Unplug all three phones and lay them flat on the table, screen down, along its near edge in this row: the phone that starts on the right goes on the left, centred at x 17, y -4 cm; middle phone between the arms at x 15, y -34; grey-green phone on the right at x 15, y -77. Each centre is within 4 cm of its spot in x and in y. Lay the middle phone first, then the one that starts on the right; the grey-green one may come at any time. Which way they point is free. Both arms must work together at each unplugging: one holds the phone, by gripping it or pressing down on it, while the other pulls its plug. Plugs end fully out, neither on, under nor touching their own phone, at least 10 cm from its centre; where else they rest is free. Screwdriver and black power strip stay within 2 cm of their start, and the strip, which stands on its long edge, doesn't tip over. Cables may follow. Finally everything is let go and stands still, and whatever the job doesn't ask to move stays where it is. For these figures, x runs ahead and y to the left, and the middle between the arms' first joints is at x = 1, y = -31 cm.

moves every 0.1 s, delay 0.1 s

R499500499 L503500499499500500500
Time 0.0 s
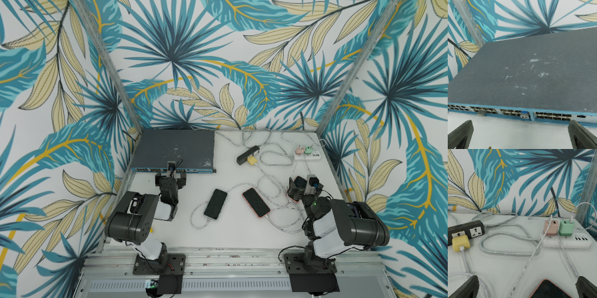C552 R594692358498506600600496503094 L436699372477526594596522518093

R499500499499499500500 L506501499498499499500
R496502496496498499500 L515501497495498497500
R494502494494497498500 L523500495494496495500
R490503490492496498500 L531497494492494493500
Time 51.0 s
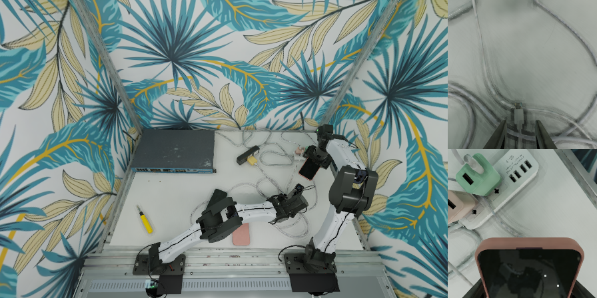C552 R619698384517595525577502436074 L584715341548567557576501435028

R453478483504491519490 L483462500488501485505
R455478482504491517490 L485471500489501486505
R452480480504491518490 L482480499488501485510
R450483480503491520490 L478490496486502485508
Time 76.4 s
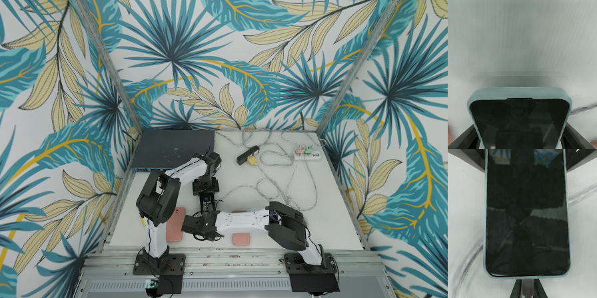C552 R486717319493584553599499514009 L481716347500600492599502515074

R507501462495497498492 L493500537507499501490
R507503462494496497492 L493501537509499501490
R508504460493496497492 L493501540511499501490
R509504459492495496492 L492501544513498501490
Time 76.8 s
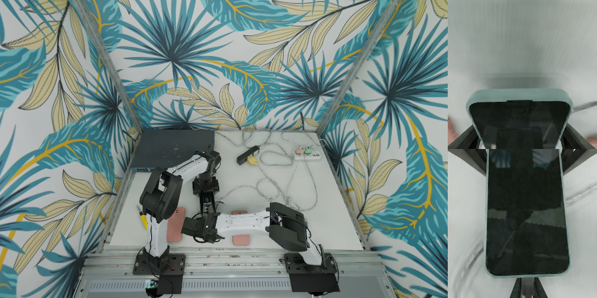C552 R486716318493583555599500513009 L481715346500599485599502515074

R508504458492496496492 L491502549515498501490
R508503458491496496492 L491502552516499501490
R509504457491495496492 L491502554518499502490
R509504456491495496492 L492502556519499502490
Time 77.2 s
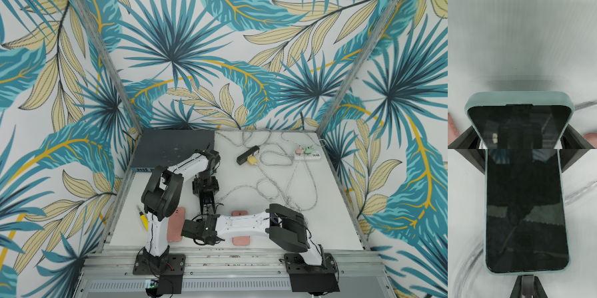C552 R486718313493585553599499515009 L481715353502599490599500517074

R508499473494498498492 L493504531510501503490
R507494491497501500492 L493510507501502504490
R507493498 L495511498498503504490
R507493498 L495510497498503504490
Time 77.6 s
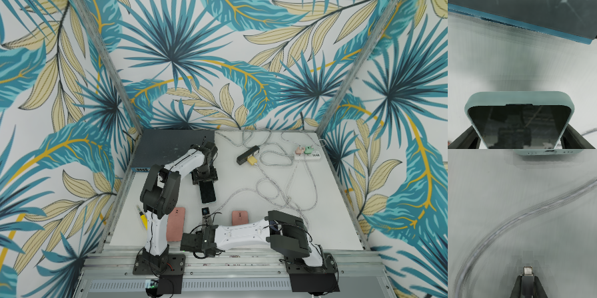C552 R487719306492587549598498519009 L480713362503600501598497519074

R506493499 L495509497498503504490
R505492499 L494509497498502504490
R504493499 L495509497498502504490
R504496499 L496507497498501503490
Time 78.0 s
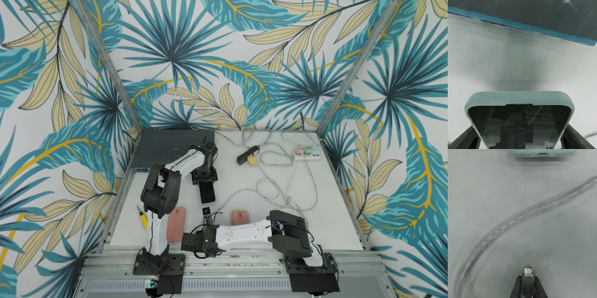C552 R487718305492587549598499518009 L479715362501600500598499518074

R503500499 L497504497
R502502500 L498502497
R501502500 L499501497
L499500497
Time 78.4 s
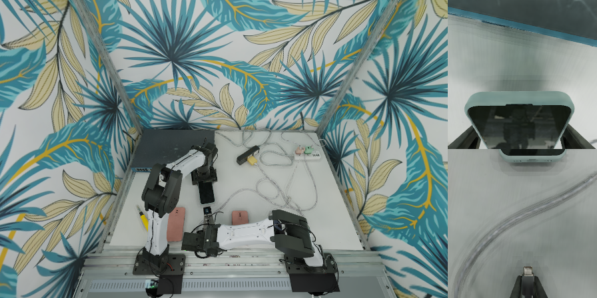C552 R488717305492587549598499518009 L478716362500600500599500517074

L500500497
L500500497
L500500498
hold
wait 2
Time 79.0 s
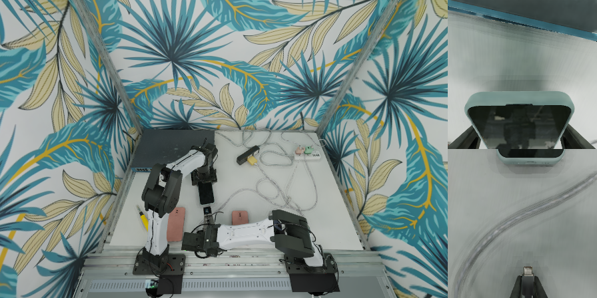C552 R488717305492587549598499518009 L478716361499600499599501517074

hold
R500506500
R500510500
R499514500
R498516500
R496514501500500500520
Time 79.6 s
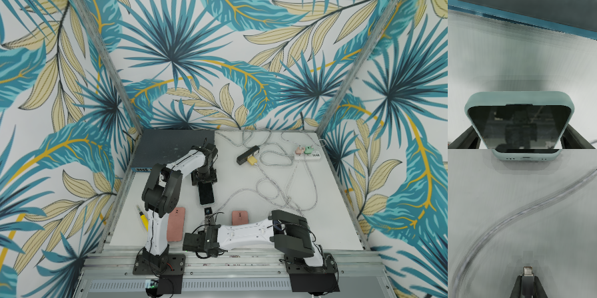C552 R489719305493587548598498518009 L478716361499600499599501517074

R497512501500500500520
R497510500500500500516
R497508500
R498508500
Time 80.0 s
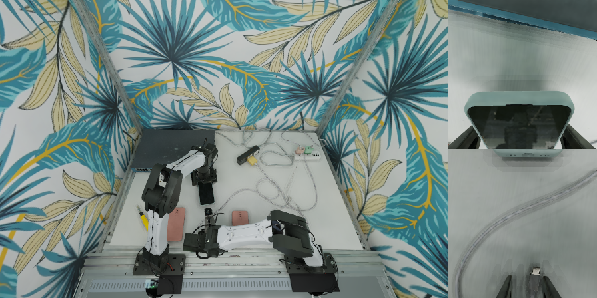C552 R489720305493587549598499518028 L478716361499600499599501517074

R498508500
R499504501 L501498500500500499490
R500498501499500501500 L502496500500501497490
R502483503498499506500 L507489499501501493490
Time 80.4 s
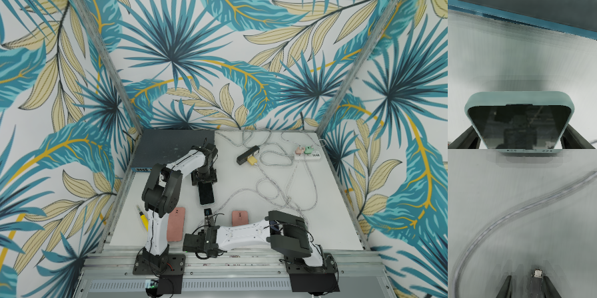C552 R489721305493587548598498518028 L478716361499600498599501517074

R504470505497499511500 L510483499501502488490
R510456509495498518506 L516474498502502482490
R510444513495497525506 L520466498503503476490
R515449515494496529512 L523461500504503472490
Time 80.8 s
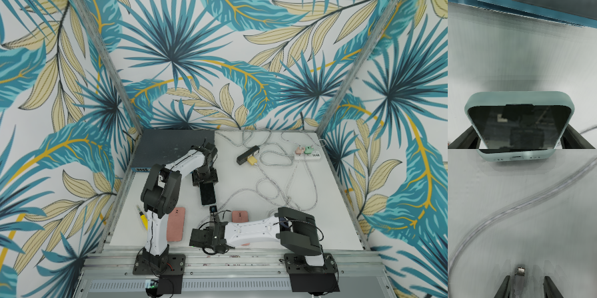C552 R495715308485589544598508516034 L482713359510599497598490516074

R518459516494495530510 L525462501505504470490
R508474509496494522505 L521472502504503477490
R505476509496493523510 L523474501504504476490
R506474510496492525510 L525473501505504474490
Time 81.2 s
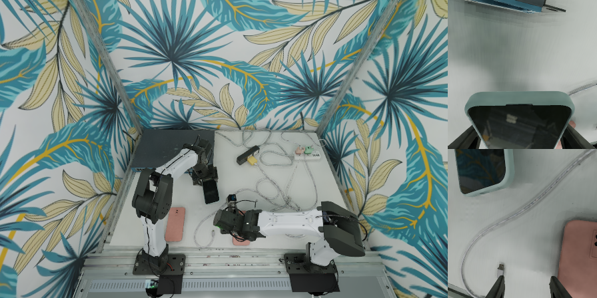C552 R504708313467586539594530514047 L486706358530595497594471515074

R506477507497493521506 L520475502505503478490
R508470511498494524510 L522471504506503476490
R507468512498493527510 L525469505507503473490
R506475507499493522505 L521474504506503477490
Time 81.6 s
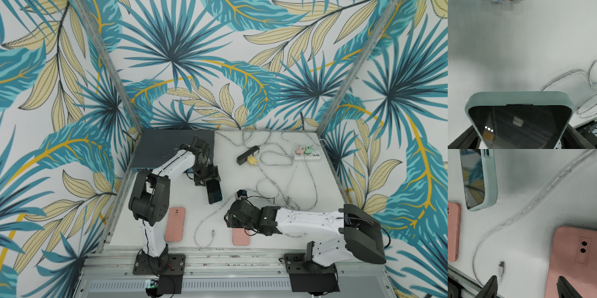C552 R513706317452581533587547512062 L491703357546589497588455514074

R508471511499493524509 L522472504506503474490
R505468510499491527509 L525470505507504471490
R513468514497491530512 L528469504508504467490
R513465516498491531508 L530467504508505466490
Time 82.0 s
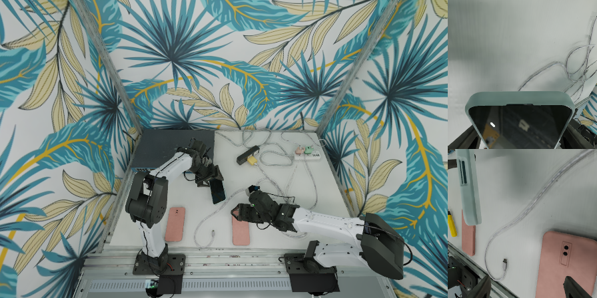C552 R522703323438572530577564506074 L495701356562578496578439514074

R506462514499488533511 L531464505509505464490
R502462512500487533507 L532462506509504463490
R499461513501487534508 L530460505509504463490
R496460514502487534505 L530458505509504462490
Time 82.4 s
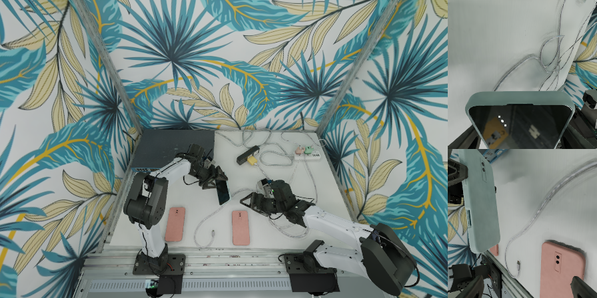C552 R529698330421555526557582500086 L502699355580560495560421512074

R493461516501487533506 L529455506510504462490
R491460516501488533500 L529453505511505462490
R490462509504490526500 L522455505511505469490
R489462508506491524500 L520454505512506471490
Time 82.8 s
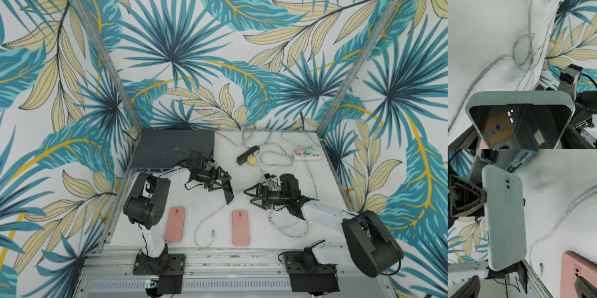C552 R529695337408534520534594494092 L508697355593538499538408513074

R490463509506492522500 L519456503512506473490
R491468511505493520500 L517462500510507475490
R494472508505495516500 L514469498509507480490
R494470506507495514500 L511473498509507483490
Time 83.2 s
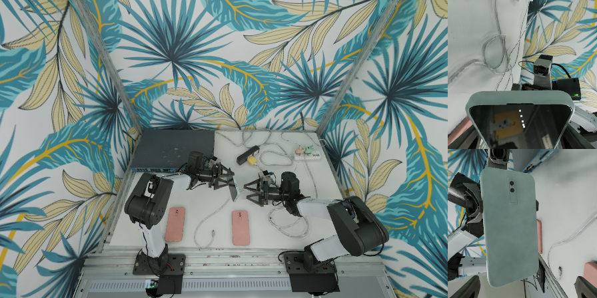C552 R527692340403520517518598492092 L512691356598520500520403510074

R494471505508495513500 L508474497509506485490
R495475506507496512500 L507476497509506486490
R495476507506496511500 L507478496509506486490
R495475506507497510500 L506480495509505488490
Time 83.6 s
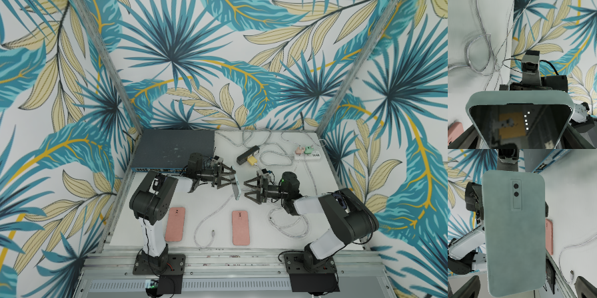C552 R526690342402511515510599490092 L515688357599511499511401509074

R495475506508497509500 L504481494509505489490
R495475506509497509500 L503481494510505490490
R496477505509497507500 L502482495510504492490
R497479503509497505500 L501485495509504494490
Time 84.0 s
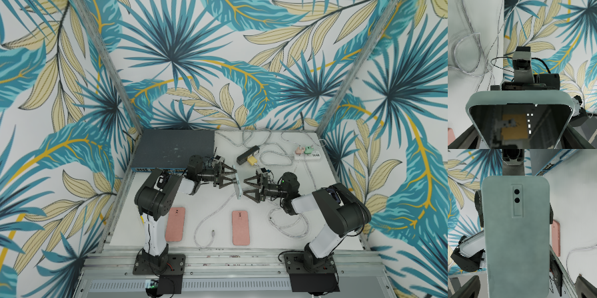C552 R525688344401506515505599489092 L516687357600504498505400509074

R498479501509497504500 L501486494508504495490
R498481501509497504500 L500488495508504496490
R498482501509498503500 L500490495508503496490
R498483501509498503500 L500491496507503497490
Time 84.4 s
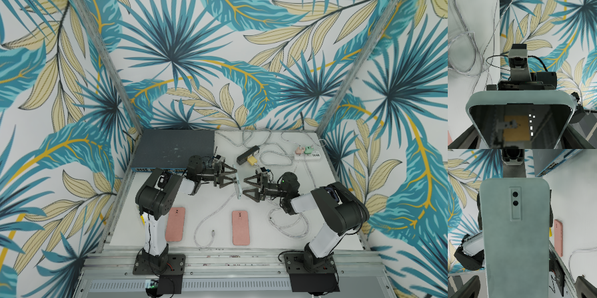C552 R525687344401504514503600491092 L516685356600503496503400507074

R499486501507498502500 L500493498506501497490
R499489500505499502500 L500495499505501498490
R500493500504499501500 L500497500503500499490
R500495499
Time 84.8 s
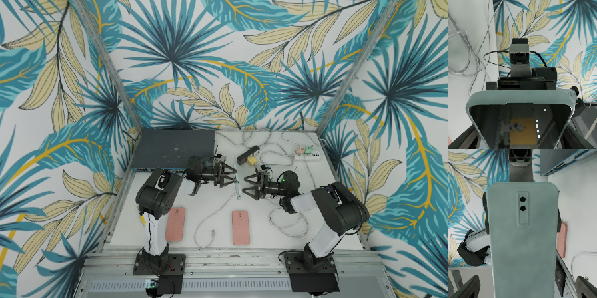C552 R524684344401502513501600496092 L516683356600500494500400502074

R500497500
R500498500
hold
hold
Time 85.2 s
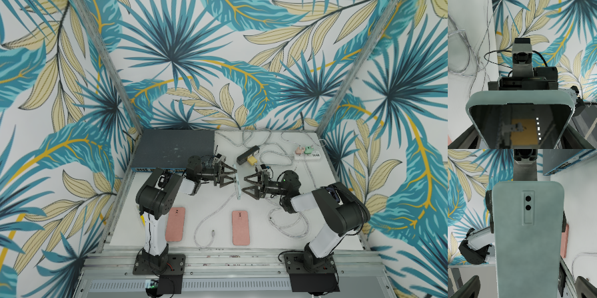C552 R524683344401501513501600497092 L516683355600500494500400502074

hold
R497501500
R493501500
R484501500499500501500
R477502501
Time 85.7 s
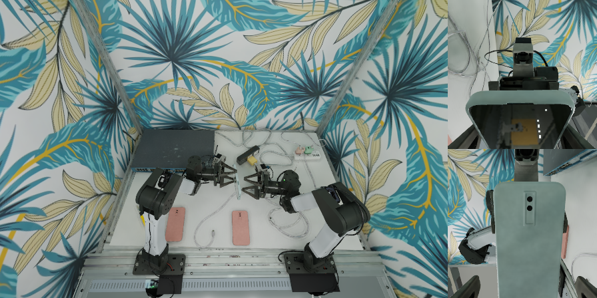C552 R523682344401501512501600498092 L516683355600500494500400501074

R477504501
R482508503495501500500
R490509505495502500500
R493508504496502500500
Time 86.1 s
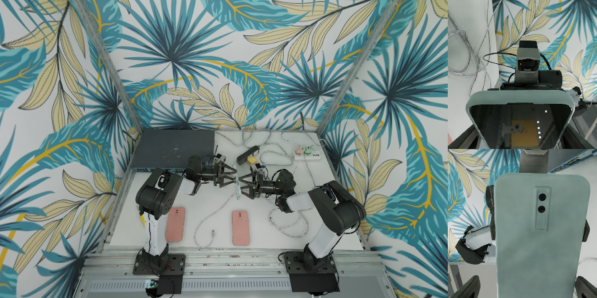C552 R518682344401500510500600500092 L516684355600501494501400501074

R496507503496502500469
R497507502496502499469
R497503501498501500483
R497501501499501501487
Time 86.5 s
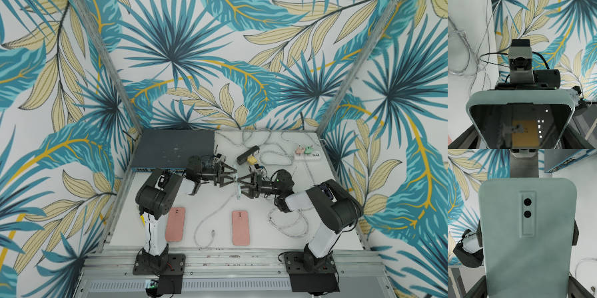C552 R517684344401501511501600497074 L516683355600500494500400501074

R497501501499501501487
R497501501499501501487
R497500501 L500500500500500500520
R498500500 L501500500501500500520
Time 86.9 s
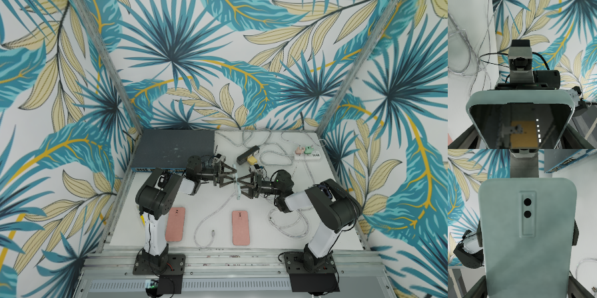C552 R517684345401501512500600496074 L516684356600501495501400502078

L501500499501500500515
R502500501
R503500501
R503500501
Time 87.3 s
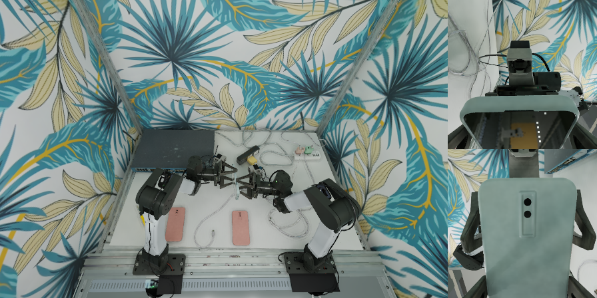C552 R516684344401500512500600496074 L516684355600501494501400501092

R505500500 L496499500
R508500500 L493499500
R520501501500500499490 L484499498
R531502500500499498490 L476499496
R540506492501499492490 L467497495
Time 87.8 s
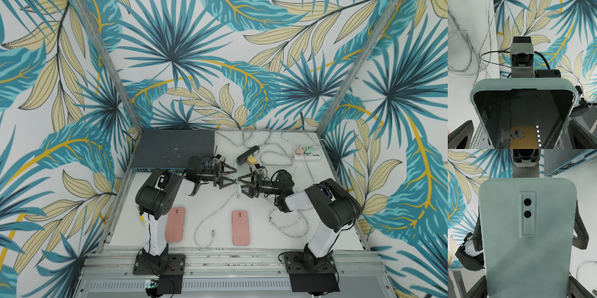C552 R521685347401501515500600495074 L514685355600501496501400503092

R542507483502497487490 L464495492
R533506477502495486490 L470494491502503499500
R532515473500495484490 L475494490503504499500
R534527471495495482490 L478494490503505499500
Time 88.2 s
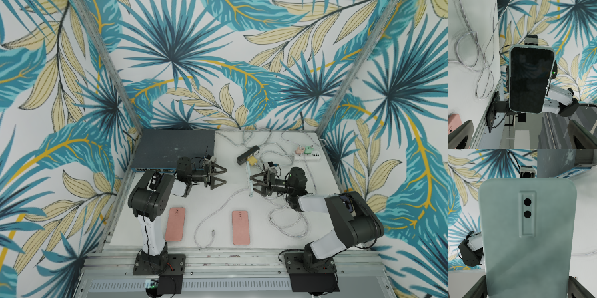C552 R533682346402511519511599503074 L503684355600501498501400503092

R533528471494495482490 L480495490502504499500
R536522471495495482490 L483495491502504499500
R537519467496494482490 L488495492502504499500
R534516465495494484490 L491495493501504499500
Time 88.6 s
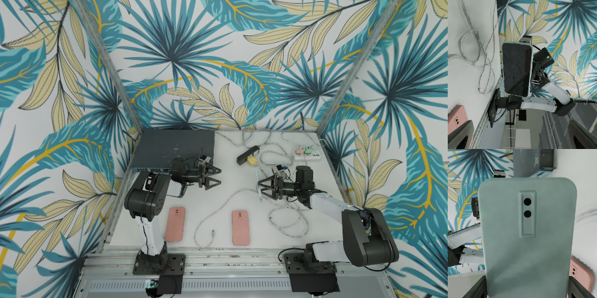C552 R545689343407530521531595501074 L498684354600500497500400502092

R535517462495495484490 L494495494501503500500
R535515460495495484490 L496497494
R532511462496495485490 L497498495
R532508463496495485490 L497499495
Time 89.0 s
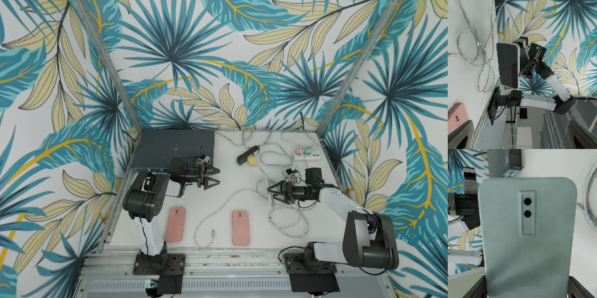C552 R558695338415548521549587500074 L498683354600500496500400500092

R532506463497495485490 L497500496
R529504465496495487490 L497500497
R529504465496495487490 L498499498
R530504465496496487490
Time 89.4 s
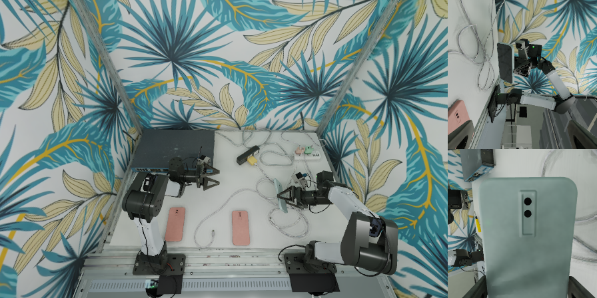C552 R571699333425562522564577502074 L497683353600500495500400501092

R527503466496497488490
R527503466496497488490
R527503466495496488490
R525503468494497489490
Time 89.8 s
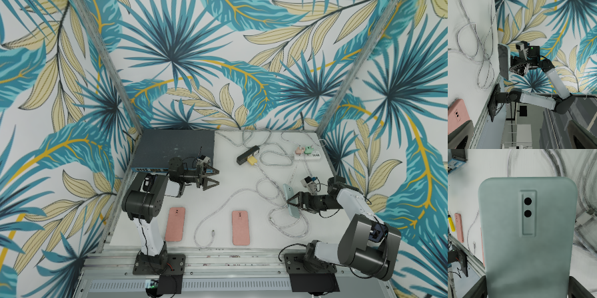C552 R584703329438575525577563502074 L497683352600500494500400501092

R525503467495497489490
R526503467495497488490
R523502468495497490490
R522504468495497490490
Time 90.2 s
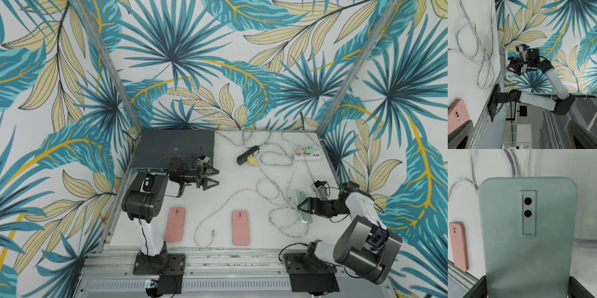C552 R597706324454585526588547501074 L497683352600500494500400501092

R522506467495497490490
R519505469495497491490
R520507469495497490490
R520510469496497490490
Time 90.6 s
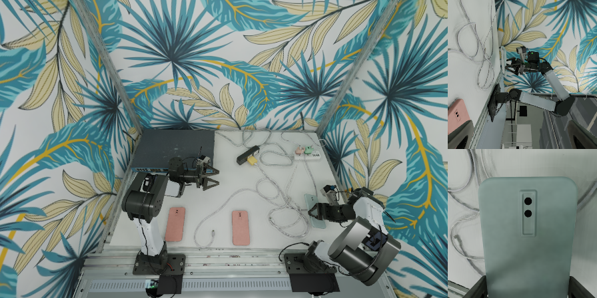C552 R609708319470592526595531500074 L497683352600500494500400501092

R517510471496497491490
R518511472496497490490
R520511474497497489490
R518511475497497491490
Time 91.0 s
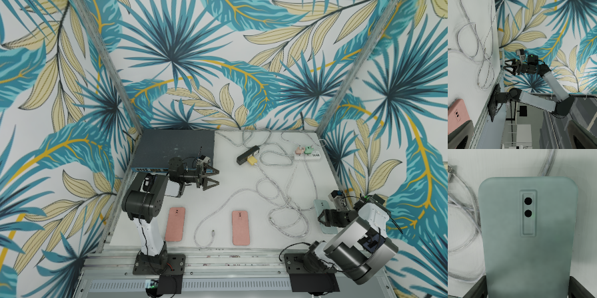C552 R621711314486596526599515498074 L497683352600500494500400501092

R514513478498497493490
R508515482498497495490
R503516484498497497490
R500515486498497499490
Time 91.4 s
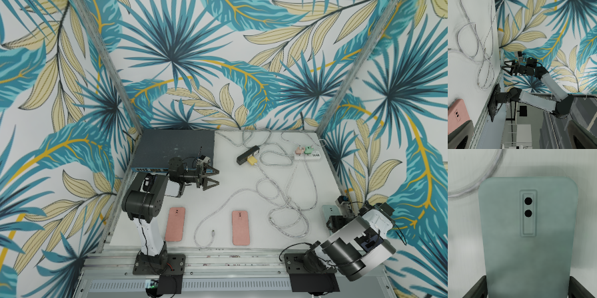C552 R629715309499597526600501498074 L497683352600500494500400501092

R495510489498498501490
R490512491498498504490
R485513492498498506490
R483515491498499507490
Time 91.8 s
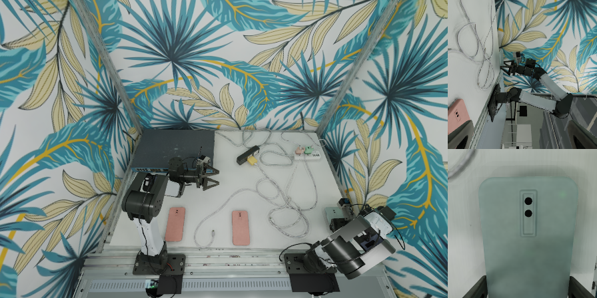C552 R633717308505596527600495499074 L497683352600500494500400501092

R483515491497499508490
R483514492498500507490
R483514492498500508490
R482513492498500508490
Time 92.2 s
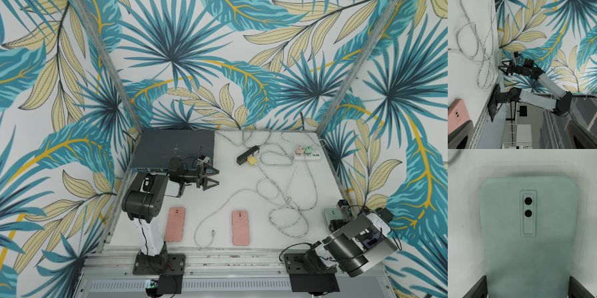C552 R633720308505596526600495500074 L497683352600500494500400501092

R482510492498500508490
R481507492498499508490
R481506492498499508490
R480506492498500508490
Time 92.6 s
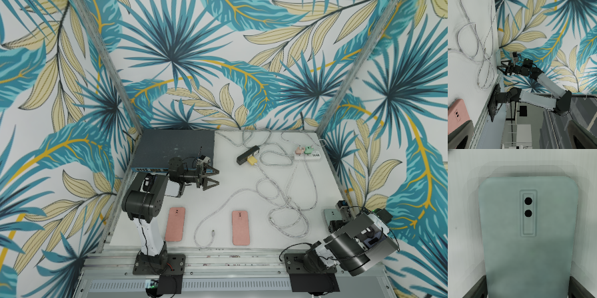C552 R634721308506596527600494500074 L497683352600500494500400501092

R480506492497500509490
R481505493498500508490
R484503494498500507490
R484503494498500507490
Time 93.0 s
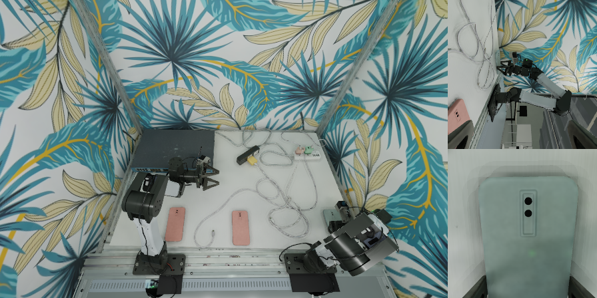C552 R633722308505596526600495500074 L497683352600500494500400501092

R484503494498500507490
R487502496499500506490
R492501498500500504490
R494501499
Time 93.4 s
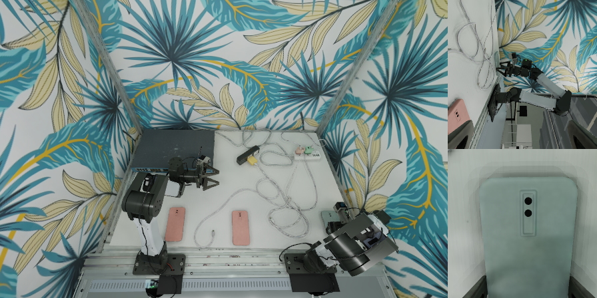C552 R630722306501597525600499500074 L497683352600500494500400501092

R495500499
R496501500
R497501500
R497501500
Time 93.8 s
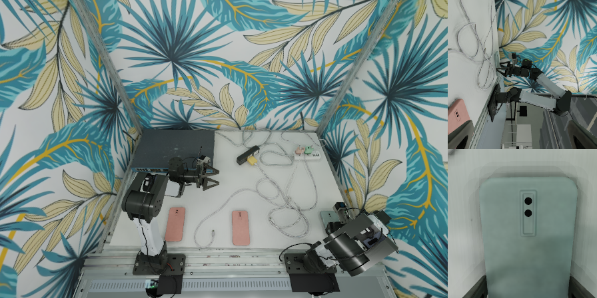C552 R630722306500597525600500501074 L497683352600500494500400501092

R497501500
R498501500
R498501500
R498501500
R498501500
R498500500
R498501500
R498500500
R498500500
R498501500500500501520
R498501500500500501520
R500500500499500500515
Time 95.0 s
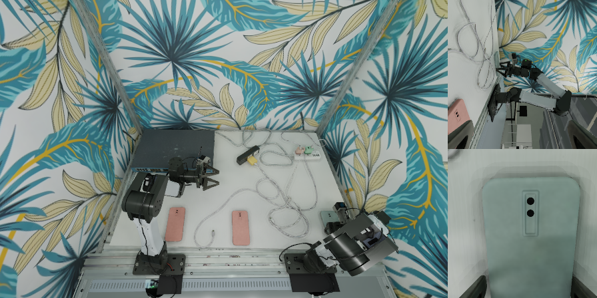C552 R627723306496597525600505500093 L497683352600500494500400501092

R507499500499499496500
R507499500499499495500
R508499500499499495500
R508494500499499495500
R508489499499499495500
R508470499499499495500
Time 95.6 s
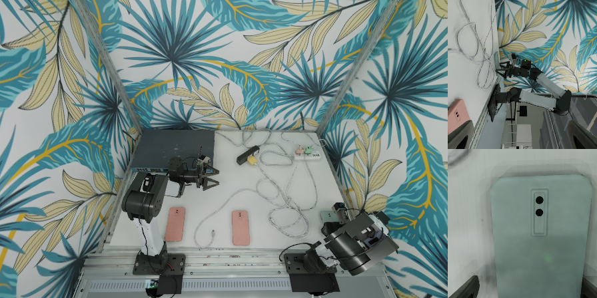C552 R627722306495597525600505499093 L497683352600500494500400501092

R510452500500499495500
R512443502500499493500
R513444503500499493500
R510462500500499494500
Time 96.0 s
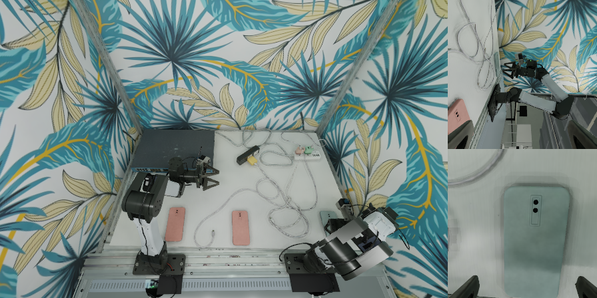C552 R627708306495597525600506499093 L497683352600500494500400501092

R509476499499499495500
R509487500500499494500
R514489502501498492500
R518489504502498489500
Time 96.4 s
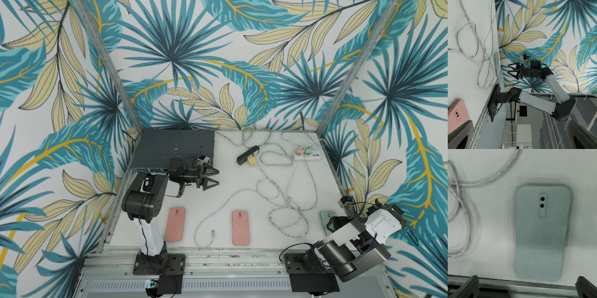C552 R624705305490597523599511499093 L497683352600500494500400501092

R521489505502498488500
R522489505502498488500
R522489505502498488500
R520491505502499489500
